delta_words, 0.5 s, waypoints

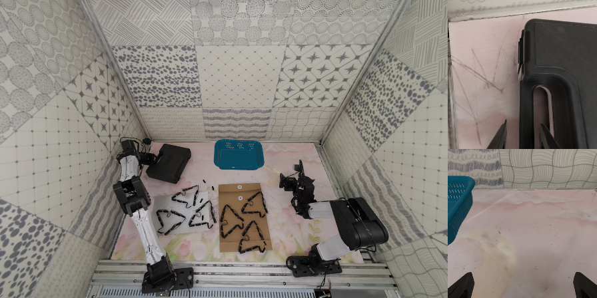R 343 822 513, 1 37 93, 100 0 -2, 93. L -429 855 663, 25 74 63, 96 -10 -26, 31. Camera 915, -1 76 65, 100 1 0

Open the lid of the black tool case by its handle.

L right 6 down 12 away 15 tipright 2 close 1
